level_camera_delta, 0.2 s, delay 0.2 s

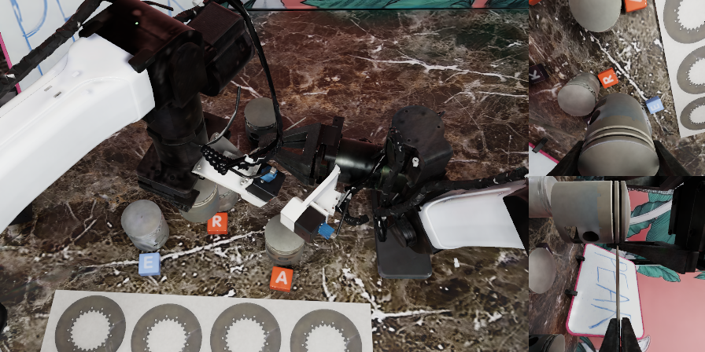R -4 557 346, -97 1 25, 0 -100 1, 2. L -100 553 289, -1 100 -1, -39 -2 -92, 57. Camera 713, -2 88 48, 100 2 0

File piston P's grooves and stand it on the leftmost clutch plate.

R495501496502499499498 L500500500500500500459
